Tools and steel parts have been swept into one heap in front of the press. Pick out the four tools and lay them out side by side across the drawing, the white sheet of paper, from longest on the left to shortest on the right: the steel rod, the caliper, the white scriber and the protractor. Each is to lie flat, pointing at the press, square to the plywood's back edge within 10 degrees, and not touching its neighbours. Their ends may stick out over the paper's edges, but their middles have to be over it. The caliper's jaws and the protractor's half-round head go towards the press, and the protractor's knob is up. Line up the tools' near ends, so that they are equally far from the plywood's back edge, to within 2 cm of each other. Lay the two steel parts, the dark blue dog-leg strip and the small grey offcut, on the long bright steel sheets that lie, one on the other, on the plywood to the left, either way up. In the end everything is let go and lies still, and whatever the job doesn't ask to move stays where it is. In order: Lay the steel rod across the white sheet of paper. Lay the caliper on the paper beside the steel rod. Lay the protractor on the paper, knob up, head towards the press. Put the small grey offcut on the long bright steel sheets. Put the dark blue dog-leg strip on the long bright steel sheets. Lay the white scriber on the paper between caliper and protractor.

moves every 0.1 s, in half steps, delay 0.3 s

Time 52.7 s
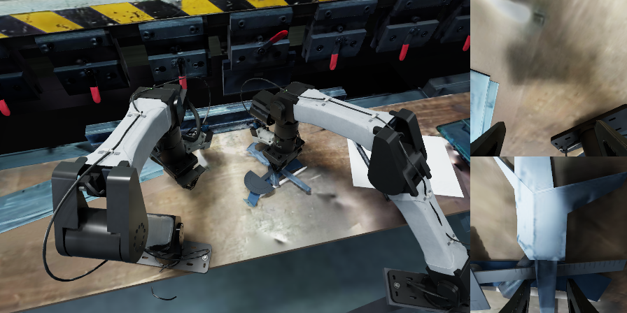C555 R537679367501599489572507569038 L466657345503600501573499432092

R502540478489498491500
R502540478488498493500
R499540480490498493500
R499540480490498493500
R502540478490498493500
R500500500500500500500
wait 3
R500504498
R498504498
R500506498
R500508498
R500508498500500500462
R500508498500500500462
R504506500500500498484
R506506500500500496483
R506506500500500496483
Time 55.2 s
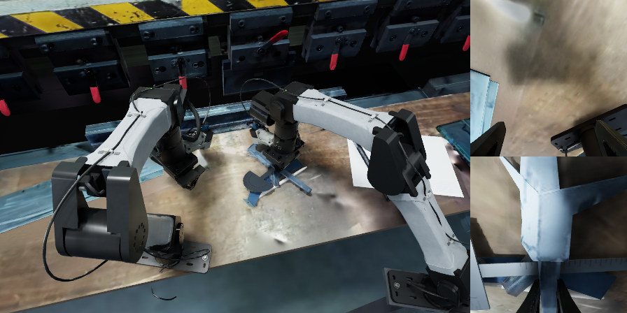C555 R537679365502599486572508569018 L466657345503600501573499432092

R522366550526500522490
R532390554525500518490
R538416555519500513490
R535440547513498509490
R525450536512496507490
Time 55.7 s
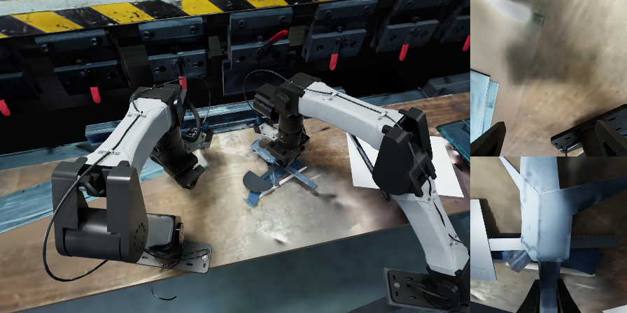C555 R540670366500599488572509569018 L466657345503600501573499432092

R516456531514496507490
R510462529514496505490
R512468527512498505490
R514472525510498503490
R516478525508500503490
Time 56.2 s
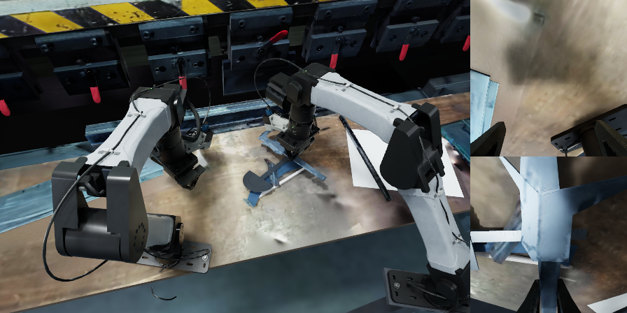C555 R545669370500599487572509569018 L466657345503600501573499432092

R514478525508500503490
R510478523508500503490
R509476521508500503490
R507476521508498503490
R506474523510498503490
